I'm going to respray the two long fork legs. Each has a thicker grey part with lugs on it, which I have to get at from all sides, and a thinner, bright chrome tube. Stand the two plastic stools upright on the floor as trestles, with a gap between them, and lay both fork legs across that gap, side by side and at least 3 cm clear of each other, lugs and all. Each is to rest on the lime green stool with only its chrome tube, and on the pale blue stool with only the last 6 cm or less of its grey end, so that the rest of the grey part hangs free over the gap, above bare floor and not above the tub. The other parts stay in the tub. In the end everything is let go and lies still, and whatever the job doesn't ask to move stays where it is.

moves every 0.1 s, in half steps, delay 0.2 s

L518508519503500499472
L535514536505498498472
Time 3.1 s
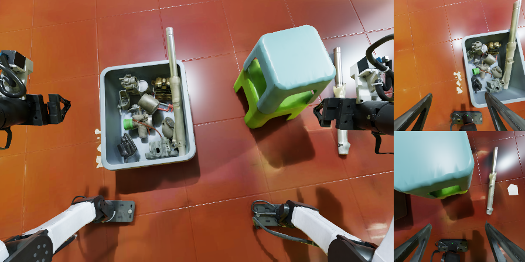C574 R582621297499590544600501499092 L406618299498587550600503499092

L562526563508496497487
L578534578509490495500
L589544588508486492500
L587546591508482492500
L587546591508482491500
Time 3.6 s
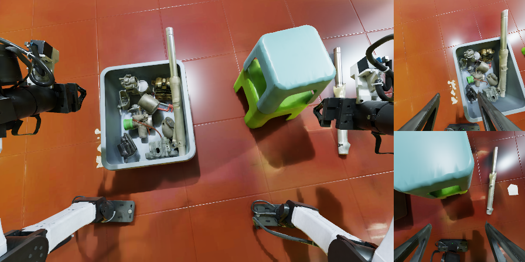C574 R582621297499590544600501499092 L420623313502583556600501494064

L587546593508482491500
L589546592508482491500
L590544595508484491500
L591536597514486488500
L593520604519486486500
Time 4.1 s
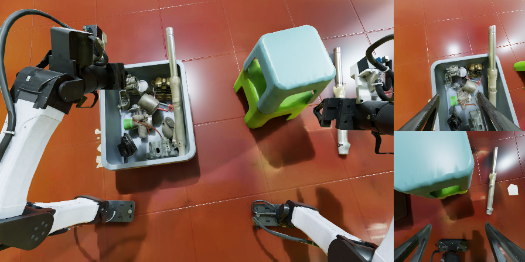C574 R582621297499590544600501499092 L444638335503580560600496499064

L595510605520488484500
L598508607520490484500
L591510597519490486500
L586508590517492485500
L565498571515492489500
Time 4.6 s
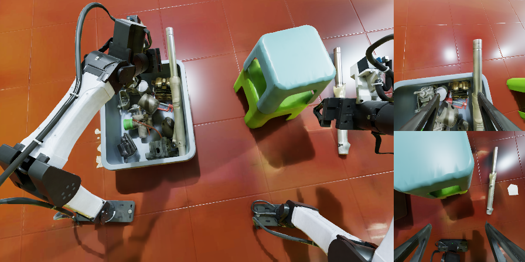C574 R582621297499590544600501499092 L464647355507574566599489502064

L551490559515494489500
L530478537512494492500
L518472525509496493500
L510470517509496495500
L508474512508498497500
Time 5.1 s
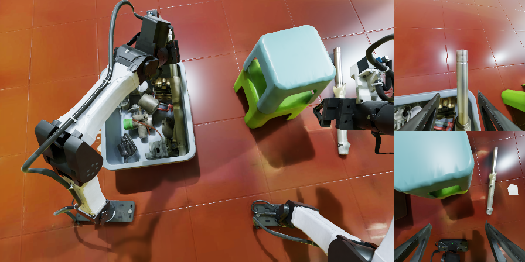C574 R582621297499590544600501499092 L471650363508572569599485503064

L508478512508498497500
L508480512505498498500
L507482509505498498500
L505488504
hold
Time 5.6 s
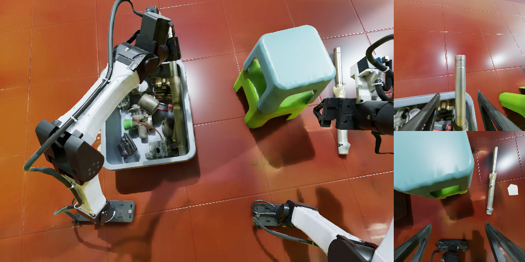C574 R582621297499590544600501499092 L472647364508570571599484504064

hold
hold
hold
hold
hold
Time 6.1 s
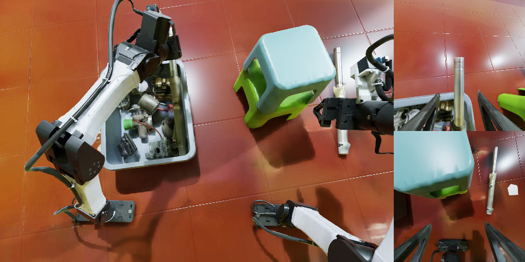C574 R582621297499590544600501499092 L472646364508569572599484504064

L502516516
L504532532
L504552547
L501562555
L500556552
L494544550
L490522533
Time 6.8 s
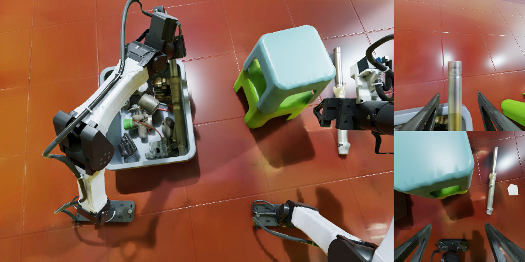C574 R582621297499590544600501499092 L475656372508570571599484505064

L490506518
L492496509
L492492508
L492494508503504499460
L493496506502504501460
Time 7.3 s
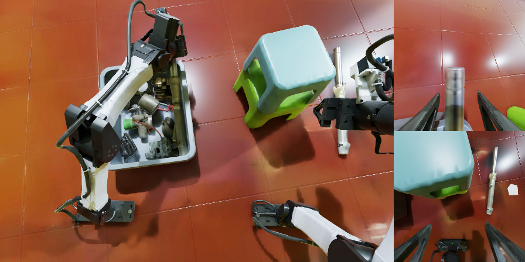C574 R582621297499590544600501499092 L475659376507570571599484505064

L492500503500502500460
L498500499500502500474
L497500501500502500474
L497500501500502500474
L477492497500496500490
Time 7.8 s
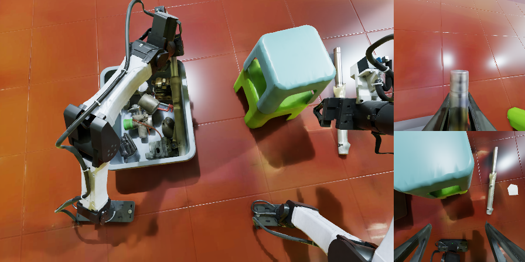C574 R582621297499590544600501499092 L474659376508569572598483505026

L459486494500492500490
L435486490500484500490
L415488486499478502490
L411494484500476504490
L416502484500476506490
L432502486499480508490
L446500488499482508490
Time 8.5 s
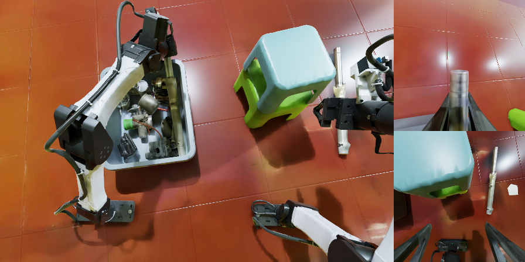C574 R582621297499590544600501499092 L467659375507569572597480510026

L455500489499486508490
L456500490501486509490
L456500490499486508490
L458500491498486510490
L465500492499488508490
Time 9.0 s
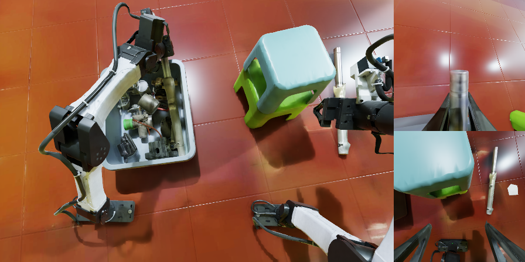C574 R582621297499590544600501499092 L465659375505569573597480513026

L474500494500492506490
L480500496500494506490
L486500496500496504490
L488500497
L490500498
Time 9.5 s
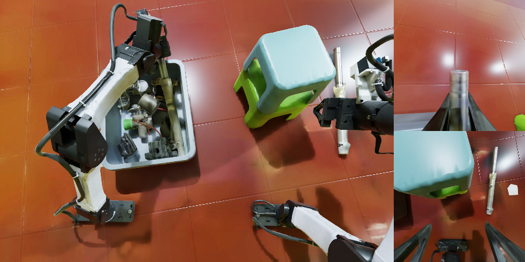C574 R582621297499590544600501499092 L461659374500569572597482517026

hold
hold
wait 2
R486508492502508494500 L502500501499502502538
R474518485505516489500 L502500501499502502538
R454528474511530483500 L504498500500502500528
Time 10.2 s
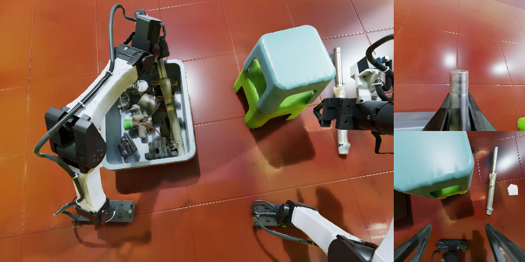C574 R581622298500590544600501499092 L459659374498569572597484518034

R449532467519544480500 L518498499500502494500
R443536476527554481500 L525498498500502494500
R447536491536562482500 L523498497500502494500
R442536519547566487500 L519482482500502494500
R437534536559566490500 L519466465500502494500
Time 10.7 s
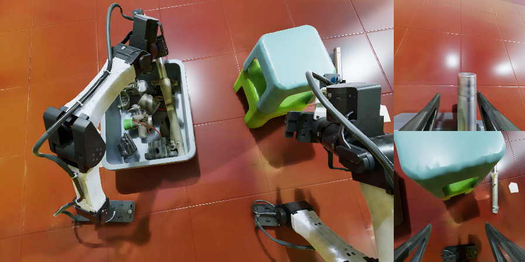C574 R563630293514584552599490488092 L457659375495569572597487519062

R440526550566560493500 L513446445500502494500
R446522555567554496500 L504424439503500493500
R465508548560544497500 L476412429500502494500
R478500536549534497500 L452412423498504495500
R496490520534524497500 L426422419494508500500
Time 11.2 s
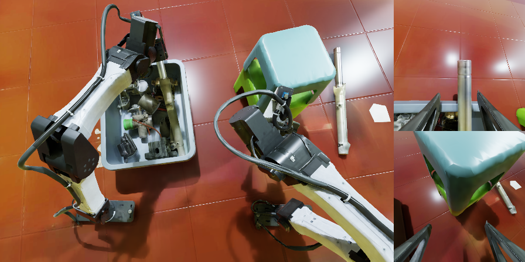C574 R545639303533562571592496460092 L456651364497571571597486518062

R507488509521516496500 L405428423491512505500
R510488502514510497500 L391438424489516511500
R508492501510506498500 L394446423487522514500
R506496502508504497500 L398450422487528514500
R504496500506504496500 L400450423486534513500
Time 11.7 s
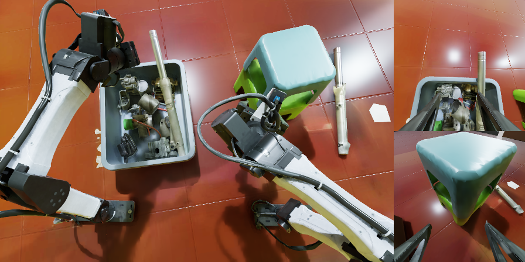C574 R544639305539553575588502452092 L436635346496576565598491516062

R503496499503504497500 L410454430484536513500
L423452441487540510500
L448446465495538507500
L463446475500534504500
L488456493506526502500
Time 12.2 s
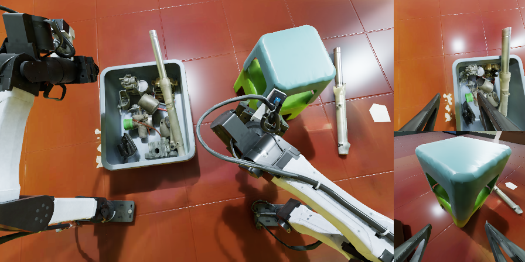C574 R545638305542551575587502450092 L414630328498586551600501502063

L498468504507518499500
L505478509507512499500
R497496501 L503480508505508498500
R497496501 L503482508505506498500
R497496501 L501482509505504498500
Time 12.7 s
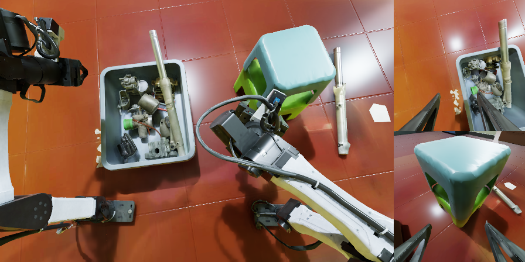C574 R545639305542551575587501450092 L412626326502586551600502492063

R497496501 L501490509
R499496502 L500496506
R499496502 L500502504
R499496502 L498506504
L499508502
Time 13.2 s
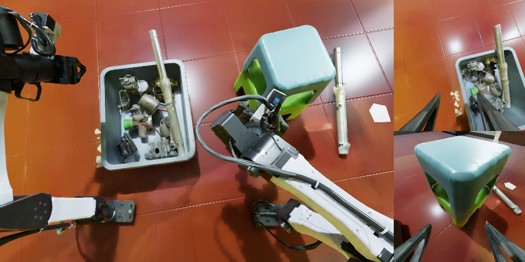C574 R545639305542551575587501450092 L412623327504584553600502490063

L499506502
hold
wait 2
R515504517500502500500
R529508534500506500500
R542516544499506497500
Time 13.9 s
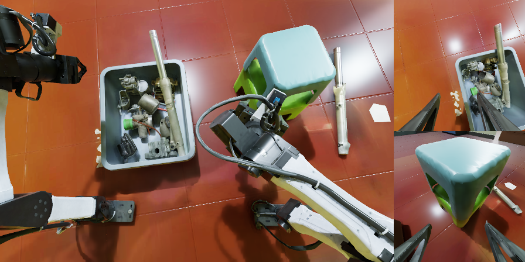C574 R545637307542550576586505450092 L412624327504585553600501490063

R546528545494502493500
R541542537488498488500
R535548530484496487500
R522546516486494487500
R512540503485494489500
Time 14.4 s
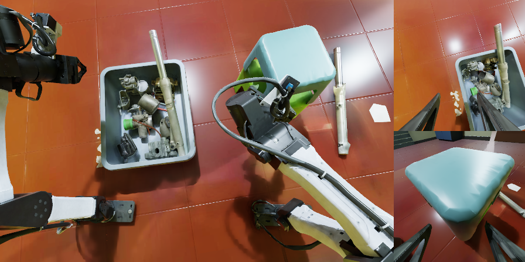C574 R552637317544548576583509446092 L412624327504585553600501490063

R507534494486494492500
R505530493489496495500
R507528494491498496500
R507528494491500496500
R506522496493500497460
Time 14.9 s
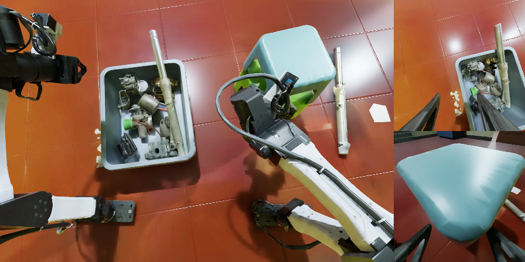C574 R553640318544549575585504447092 L412624327504585553600501490063

R503516497496500498460
R503510497498500499460
R501502498500500500460
R500498500500500500460
R500498500500500500460
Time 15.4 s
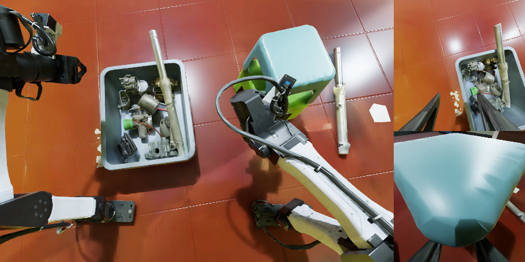C574 R553642317545551574585502447046 L412624327504585553600501490063

R500498500500500500460
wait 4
R500472500
R500446500
R512424503504502502490
R524414506507504503490
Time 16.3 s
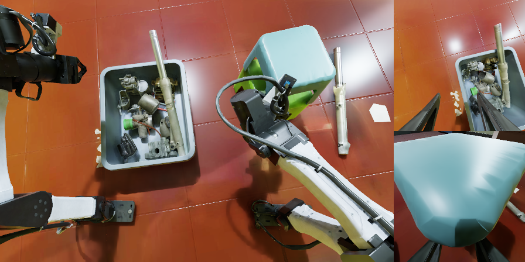C574 R554641316545553572585499448046 L412624327504585553600501490063

R561418510511512505490
R593424511515520506490
R631428508517526507490
R648430504517528507490
R656442501516526504490
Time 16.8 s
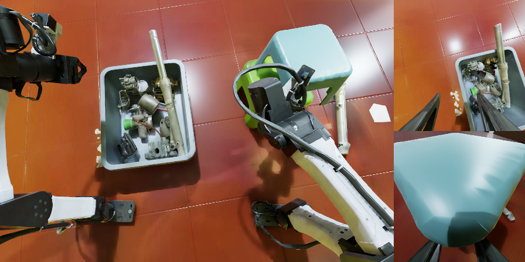C574 R567637317549558565581498441046 L412624327504585553600501490063

R654458496511524500490
R650482490507520499490
R646500484503516497490
R638516476504514495490
R632522475505512493490
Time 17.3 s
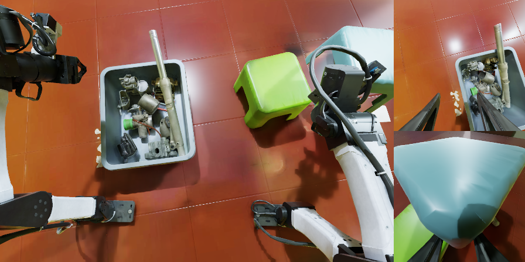C574 R603636316560559554565503424046 L412624327504585553600501490063

R625534471506508492490
R623542472507506490490
R617558469502506490490
R615568470499504491490
R614570472501504492490
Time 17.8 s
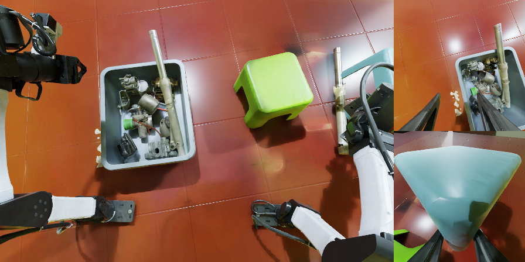C574 R632648308568556547555503416046 L412624327504585553600501490063

R616566473502504490490
R616566473502504490490
R614570472501504492490
R592576474497502497490
R573576477496502498490
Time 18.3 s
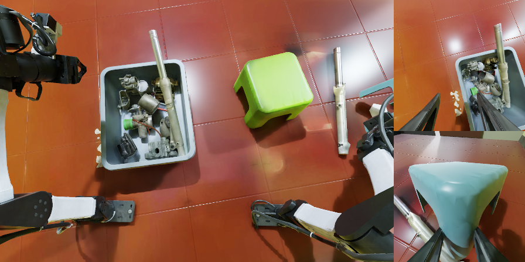C574 R660664300576550542547502412046 L412624327504585553600501490063

R543566490
R526558496
R510550502
R504550502
R497538501
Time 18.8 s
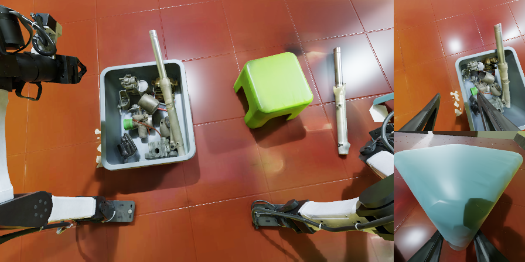C574 R671677297577549539545501411046 L412624327504585553600501490063

R496522500
R497510501
R497508503
R497508503
R497508503
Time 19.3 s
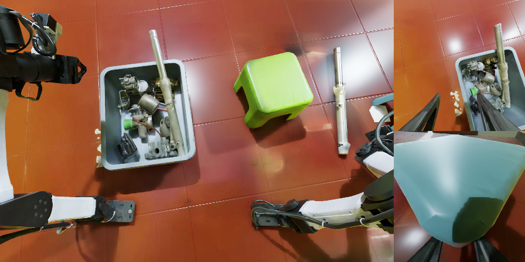C574 R671681297577550540545501411046 L412624327504585553600501490063

R497508501
R497506501
R497506501
R497506501
R496506500
R496506500
R496506500
R496506498
R498506499
R498506499
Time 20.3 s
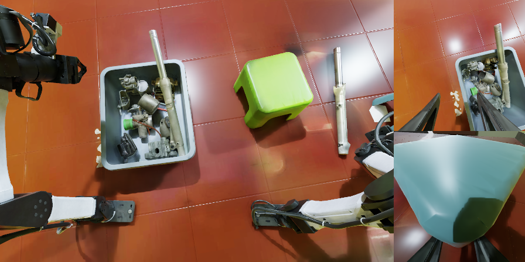C574 R671681297577549540545501411046 L412624327504585553600501490063

R497504501
R497504501497500501540
R498504499497500501540
R501502498499500502539
R506484502505502498509
R507478505508502497500
R507480505508502497500
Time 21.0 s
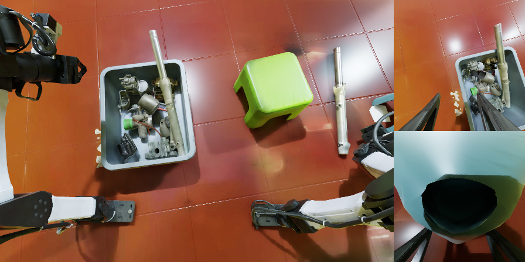C574 R670684296576553539547498412091 L412624327504585553600501490063

R507480505506502496500
R507480505506502496500
R487472495506502496500
R468466482505502498500
R447462476501500498500
R436468477495496502500
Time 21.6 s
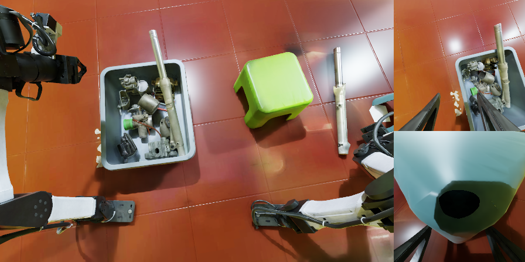C574 R667681295576551540546500411091 L412624327504585553600501490063

R427478497477482508473
R429482513464472513473
R434478544451458514487
R445462574448446510500
R453454606449436509500
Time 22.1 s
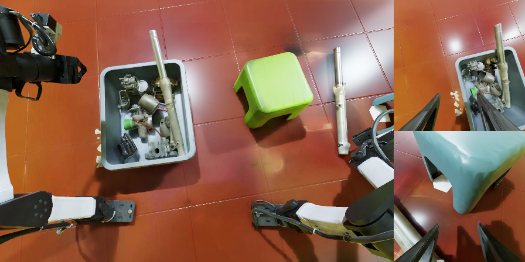C574 R651682293562569536557491419065 L412624327504585553600501490063

R456464620447430512500
R458488630447430517500
R457504632448430521500
R466506622458438517500
R472504612468444515500
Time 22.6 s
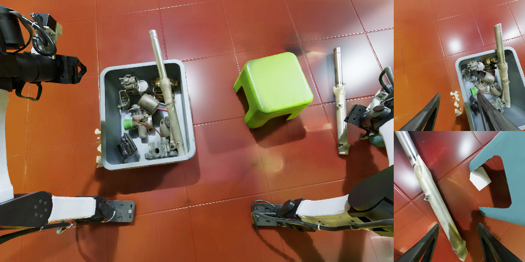C574 R640676314534591524588479457065 L412624327504585553600501490063

R481504581476458510500
R487506562484468506500
R492506535490480504500
R496508520495486502500
R497508512497490501500
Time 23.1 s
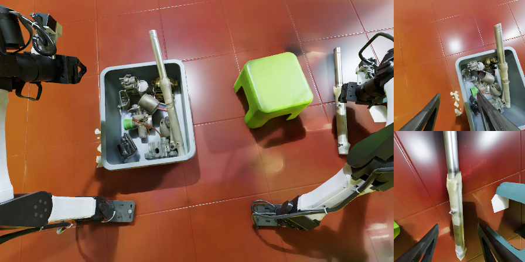C574 R636676330521597515597481484065 L412624327504585553600501490063

R497510507497492501500
R497510507497494501500
R497510507
R495510507
R496506505
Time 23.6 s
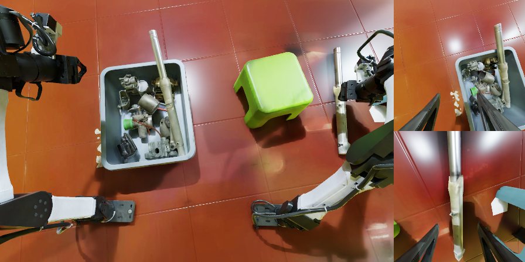C574 R636677331521597515597481486065 L412624327504585553600501490063

R497502503
hold
hold
hold
R503522503
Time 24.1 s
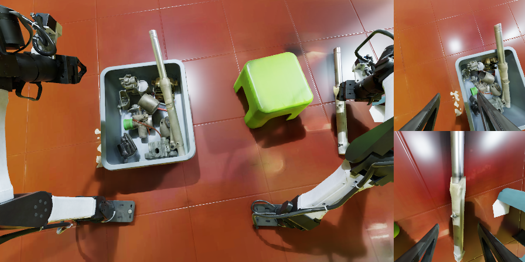C574 R636677331520597514598481488065 L412624327504585553600501490063

R508542508
R511568509
R509588504495502502500
R505592493491502505500
R503586488491502505500
R502556486492502503500
